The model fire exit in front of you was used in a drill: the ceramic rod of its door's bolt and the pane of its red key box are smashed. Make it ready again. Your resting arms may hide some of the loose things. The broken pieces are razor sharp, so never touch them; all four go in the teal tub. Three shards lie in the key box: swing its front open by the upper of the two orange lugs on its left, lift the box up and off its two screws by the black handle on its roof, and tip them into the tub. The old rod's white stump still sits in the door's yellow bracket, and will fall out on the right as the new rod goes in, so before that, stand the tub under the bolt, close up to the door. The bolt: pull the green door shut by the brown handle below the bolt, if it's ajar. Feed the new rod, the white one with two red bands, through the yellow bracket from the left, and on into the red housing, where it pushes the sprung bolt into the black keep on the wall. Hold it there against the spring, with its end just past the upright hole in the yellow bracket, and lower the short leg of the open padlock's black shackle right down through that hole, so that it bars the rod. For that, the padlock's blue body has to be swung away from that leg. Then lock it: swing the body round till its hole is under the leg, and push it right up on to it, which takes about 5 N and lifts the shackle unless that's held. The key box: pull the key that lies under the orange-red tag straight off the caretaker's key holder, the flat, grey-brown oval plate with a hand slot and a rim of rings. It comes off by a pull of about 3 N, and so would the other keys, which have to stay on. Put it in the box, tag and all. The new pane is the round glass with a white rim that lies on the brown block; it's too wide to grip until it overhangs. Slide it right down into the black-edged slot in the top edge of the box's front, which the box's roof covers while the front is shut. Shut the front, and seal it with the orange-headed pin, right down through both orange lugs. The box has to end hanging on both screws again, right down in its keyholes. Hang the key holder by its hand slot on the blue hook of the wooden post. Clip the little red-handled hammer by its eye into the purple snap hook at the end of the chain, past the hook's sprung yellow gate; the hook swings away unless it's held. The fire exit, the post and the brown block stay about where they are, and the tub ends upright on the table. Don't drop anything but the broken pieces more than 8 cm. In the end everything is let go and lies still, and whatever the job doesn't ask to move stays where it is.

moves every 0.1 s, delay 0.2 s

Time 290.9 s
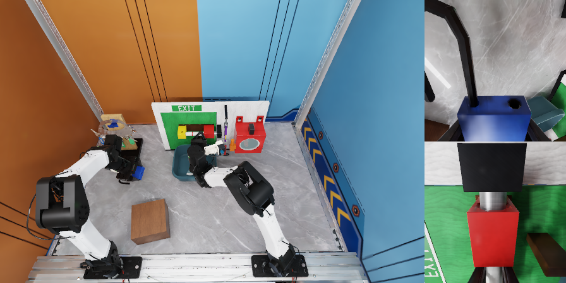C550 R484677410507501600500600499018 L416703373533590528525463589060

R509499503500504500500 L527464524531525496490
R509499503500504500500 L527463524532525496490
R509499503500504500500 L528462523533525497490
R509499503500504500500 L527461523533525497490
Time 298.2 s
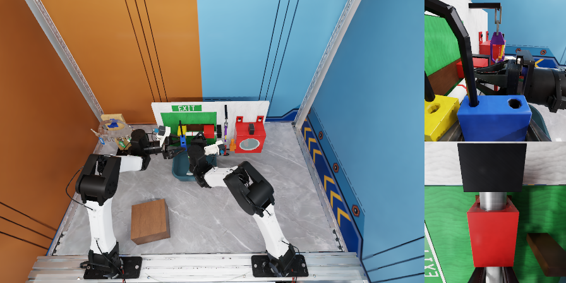C550 R484677410507501600500600499018 L467677395599501516516498401060

R509499503500504500500 L499504502
R509499503500504500500 L499502501
R509499503500504500500
R509499503500504500500
R509499503500504500500
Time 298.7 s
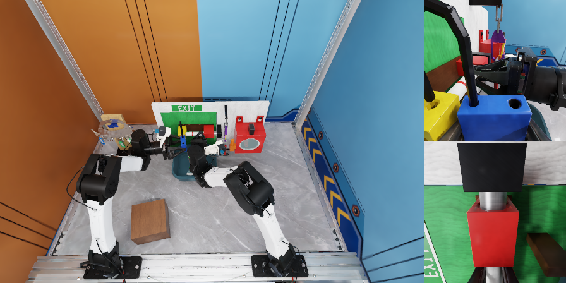C550 R484677410507501600500600499018 L467678395599501516516497401060

R509499503500504500500
R509499503500504500500 L500502501
R509499503500504500500 L500503501
R509499503500504500500 L501505500
R509499503500504500500 L503506500
R509499503500504500500 L503507499
R509499503500504500500 L501509499
R509499503500504500500 L501510499
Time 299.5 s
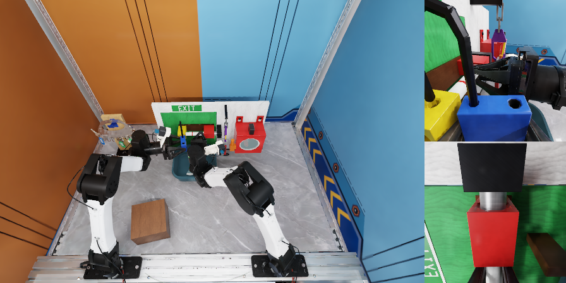C550 R484677410507501600500600499018 L467679396599501516516498401060

R509499503500504500500 L501512499
R509499503500504500500 L501514499
R509499503500504500500 L501515498
R509499503500504500500 L501516498499500501490
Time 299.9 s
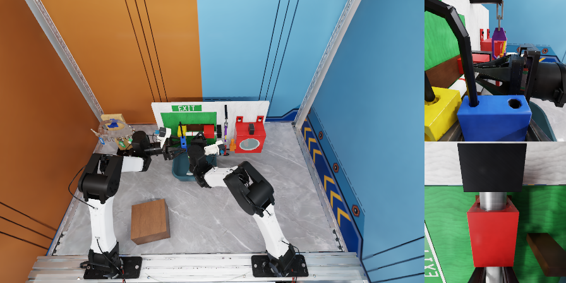C550 R484677410507501600500600499018 L467680396599500516516499401060

R509499503500504500500 L501516498
R509499503500504500500 L501517498
R509499503500504500500 L500518498
R509499503500504500500 L500518498
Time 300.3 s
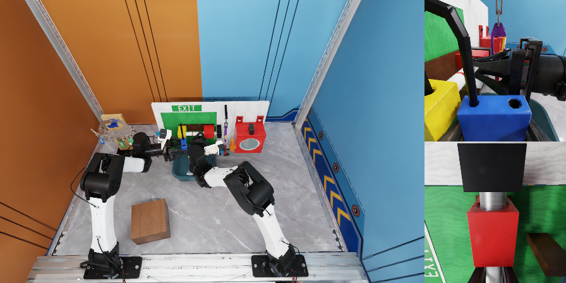C550 R484677410507501600500600499018 L467683396599500515515499401060

R509499503500504500500 L500518498500499501490
R509499503500504500500 L500515498
R509499503500504500500 L500515499
R509499503500504500500 L500515499
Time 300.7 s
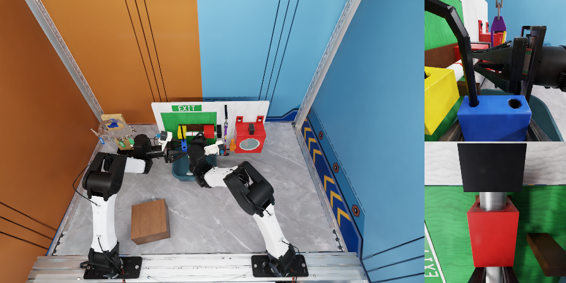C550 R484677410507501600500600499018 L467686396599500515515499401060

R509499503500504500500 L500514499501500501490
R509499503500504500500 L500512498
R509499503500504500500 L500508498
R509499503500504500500 L500506499
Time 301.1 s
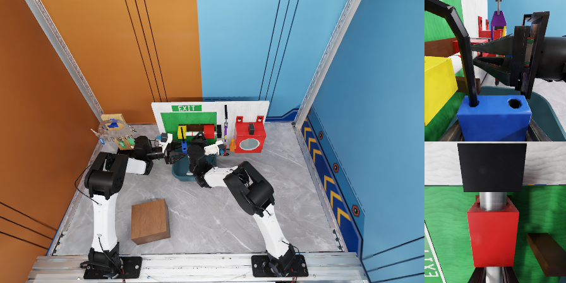C550 R484677410507501600500600499018 L467689396599501515515500401060

R509499503500504500500 L500506499
R509499503500504500500 L500506499
R509499503500504500500 L500505499
R509499503500504500500 L500504498
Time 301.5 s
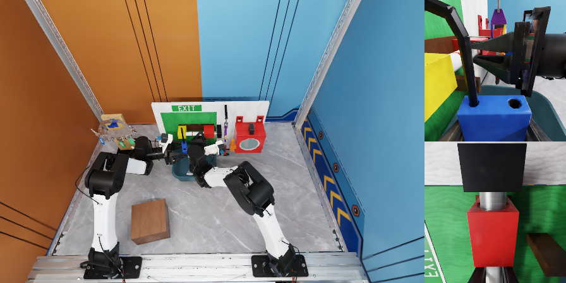C550 R484677410507501600500600499018 L467689396599501516516501401060

R509499503500504500500 L500503498
R509499503500504500500 L501502499
R509499503500504500500
R509499503500504500500
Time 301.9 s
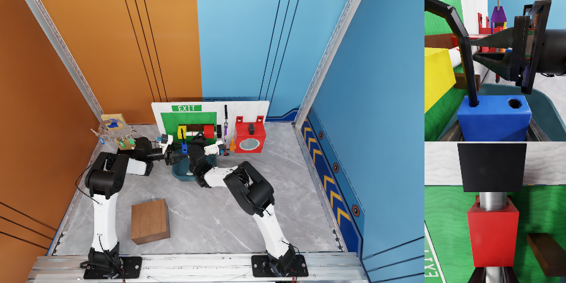C550 R484677410507501600500600499018 L467690396599501516516501401060

R509499503500504500500
R509499503500504500500
R509499503500504500500 L497502499500501501507
R509499503500504500500 L493503500501501502500
R509499503500504500500 L490503501
R509499503500504500500 L489500501502500501500
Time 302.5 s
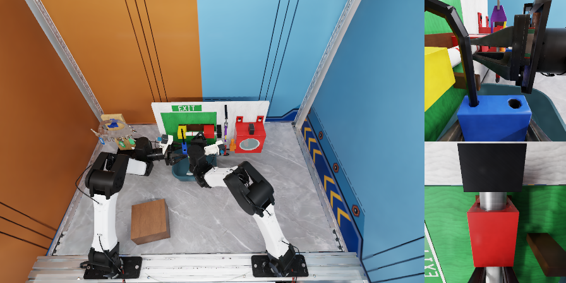C550 R484677410507501600500600499018 L467691396599502516516501401060

R509499503500504500500 L485497503502499500500
R509499503500504500500 L482496505502498500500
R509499503500504500500 L481496507501496500500
R509499503500504500500 L481496509501495500500
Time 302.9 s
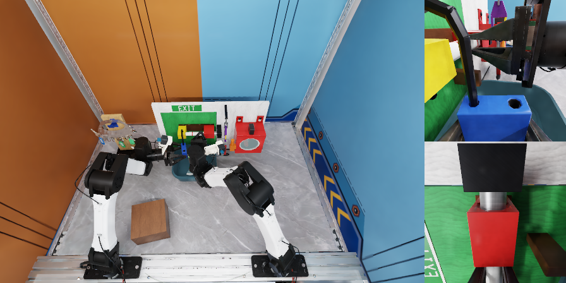C550 R484677410507501600500600499018 L465692396599503516516502401060

R509499503500504500500 L482496511500493500500
R509499503500504500500 L483495512500492499500
R509499503500504500500 L484495515500491499500
R509499503500504500500 L484494517500490499500
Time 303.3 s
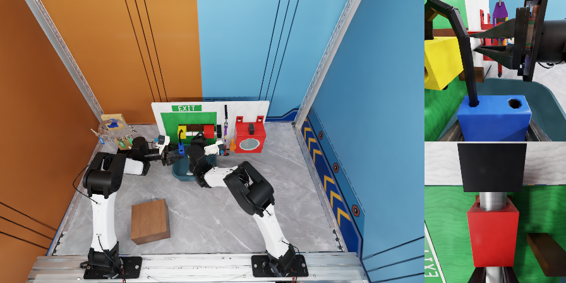C550 R484677410507501600500600499018 L462692397598502518518503402060

R509499503500504500500 L485494519499488499500
R509499503500504500500 L486494521499487499500
R509499503500504500500 L488495523499486499500
R509499503500504500500 L491494524499485499500
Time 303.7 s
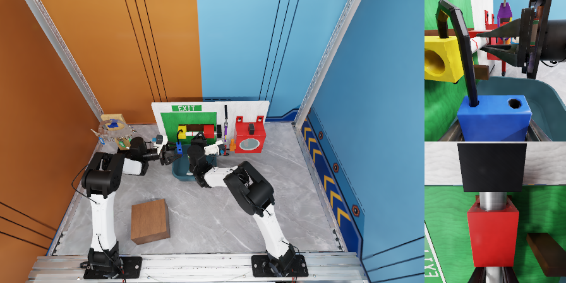C550 R484677410507501600500600499018 L460692398598502521521504402060

R509499503500504500500 L494494524498485499500
R509499503500504500500 L495494524498485499500
R509499503500504500500 L497494522499487498500
R509499503500504500500 L499493519499489498500
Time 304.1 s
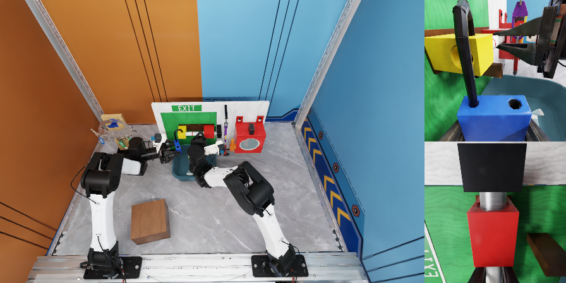C550 R484677410507501600500600499018 L457692404594503533533504406060

R509499503500504500500 L502493517500491498500
R509499503500503500500 L503491516501492498500
R509499503500504500500 L504493512502494498500
R509499503500504500500 L504494509502497498500
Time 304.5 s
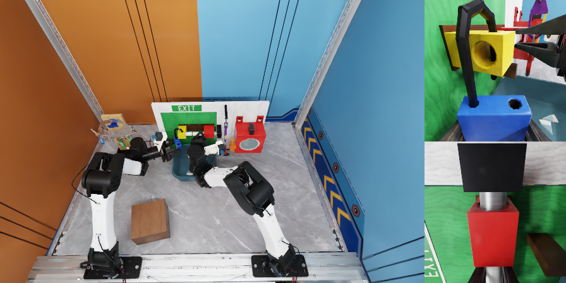C550 R484677410507501600500600499018 L458693408591504542542502409060

R509499503500504500500 L502496507502498498500
R509499503500503500500 L501498506
R509499503500504500500 L500500505
R509499503500504500500 L500500505
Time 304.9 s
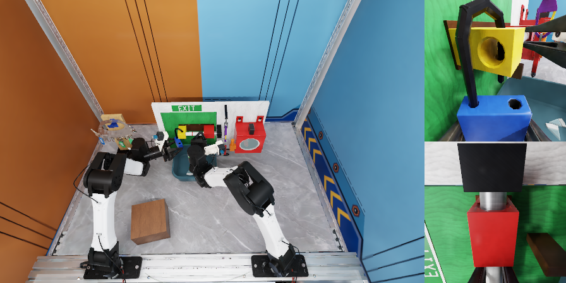C550 R484677410507501600500600499018 L458693409590503544544503410060

R509499503500504500500 L500500504
R509499503500504500500 L500500504
R509499503500504500500 L500500504
R509499503500503500500 L500500504
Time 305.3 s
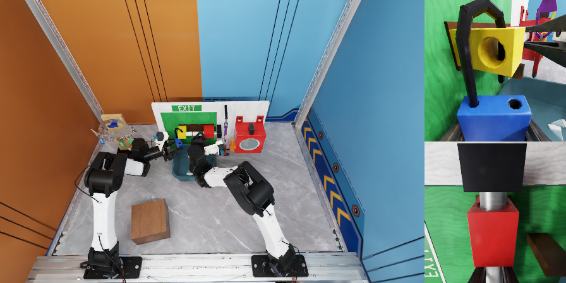C550 R484677410507501600500600499018 L458693409590502544544504410060

R509499503500504500500 L500500504
R509499503500504500500 L500500503
R509499503500504500500
R509499503500504500500
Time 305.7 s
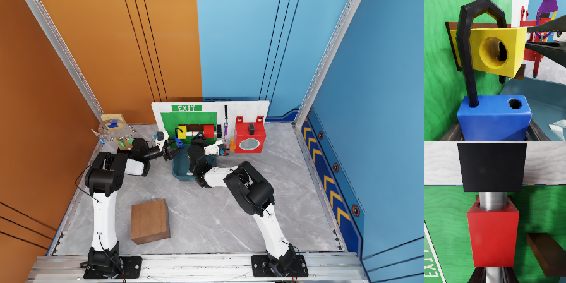C550 R484677410507501600500600499018 L458693410590502544544504410060

R509499503500504500500
R509499503500504500500
R509499503500504500500
R509499503500504500500
R504499501500502500514 L498499503500494499500
R499500498500500500511 L498498505501488498500
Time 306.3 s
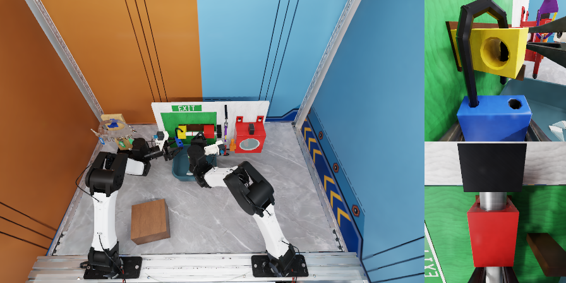C550 R484677410507501600500600499020 L458693410590502544544503410060

R499500499500499500506 L497499506501486498500
R499502500 L496499504501486498500
R498502500 L497500502500487499500
R498501501 L498501500499488500500
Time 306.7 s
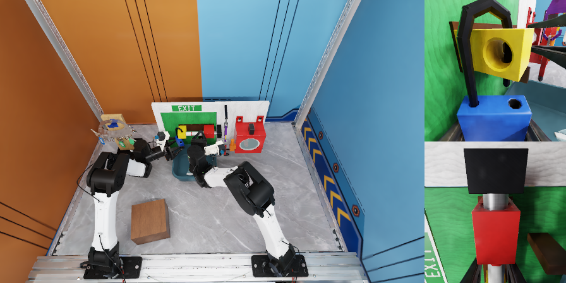C550 R484676409508501600500600499028 L459693411586500551551504414060

R497501489 L497501500499488500500
R496501476 L496502499498488500500
R494498464501497497500 L496502499498488501500
R489491460503494495500 L496502499498489501500
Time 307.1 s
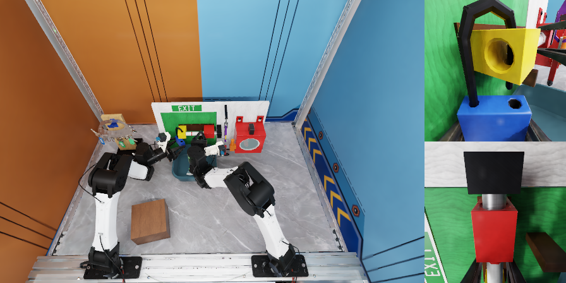C550 R487678405511503599502600497028 L460693412579498561561504421060

R480481473506486491500 L496503499497489501500
R465474485508477487500 L496503499497489501500
R456472494509471483500 L495503499497488501500
R451474497509467480500 L495503499497488501500
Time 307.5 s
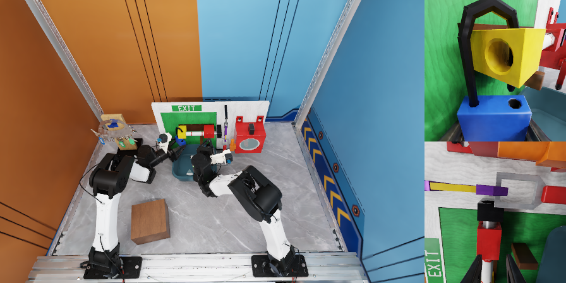C550 R494676398517500599513599498028 L460693412573497568568503427060

R450475499509465478500 L495503499497489501500
R449475498509464477500 L495503499497489501500
R447475496510463477500 L495503499497489501500
R445476494510462477500 L495503498497489501500
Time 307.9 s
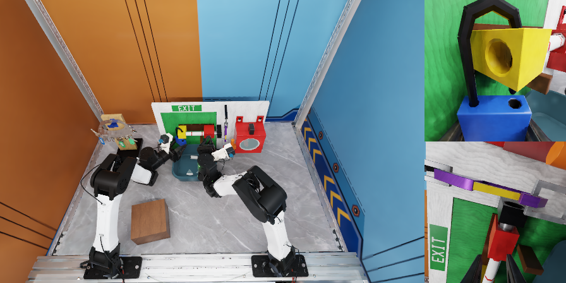C550 R494672401504496600533594503028 L460693413566497575575503434060

R444477492510462477500 L495503498497489501500
R444478491510461476500 L494503498496488501500
R444480489510461476500 L495503498496488502500
R444484488509462475500 L494503498496489502500
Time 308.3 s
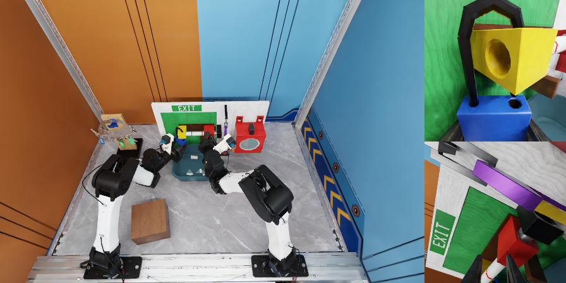C550 R493668403488493599549587512028 L460693413560497580580503440060

R444488486508462475500 L494503498496489502500
R444489485508462475500 L494503498497489502500
R444487484508461475500 L494503498496489502500
R445483484509461476500 L494502498497489502500
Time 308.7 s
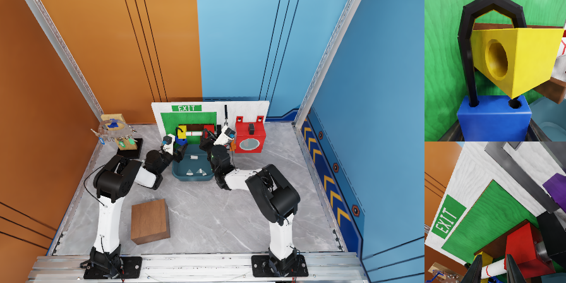C550 R491666405471495596565573523028 L460693413552497585585502448060

R445480484510461477500 L494502497496489502500
R444477484511460478500 L494502497497489502500
R446478483511461478500 L497501496497492502500
R448481480510461478500 L500501495497496502500
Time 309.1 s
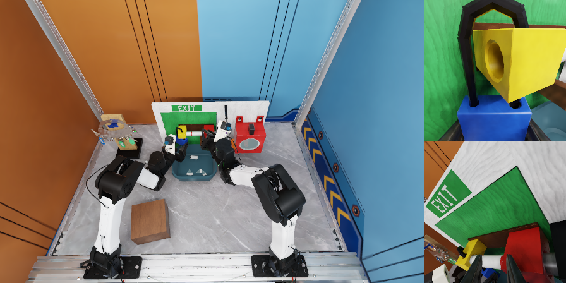C550 R488666407453504588576553538028 L460693414542498591591502458060

R449484478509462478500 L499501495497498502500
R450485477509462479500 L499501495497499502500
R451486477508462479500 L499501494497500502500
R452488476508462479500 L500501494497500502500
